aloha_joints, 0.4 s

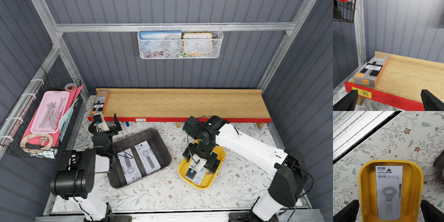R joints 44 96 83 -80 -11 -102, 189 -80 153, -17 11 -98, 57 82 -1, 88. L joints 2 98 27 72 -8 -4, 435 346 172, 98 19 0, 19 -98 10, 93. Camera -107 54 902, 62 -1 -78, -2 -100 -1
[0.041, 1.718, 0.468, 1.257, -0.144, -0.072, 1.00, 0.766, 1.676, 1.447, -1.389, -0.183, -1.783, 0.95]

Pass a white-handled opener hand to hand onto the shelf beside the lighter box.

[0.041, 1.718, 0.468, 1.257, -0.144, -0.072, 1.00, 0.784, 1.662, 1.320, -1.268, -0.183, -1.763, 0.94]
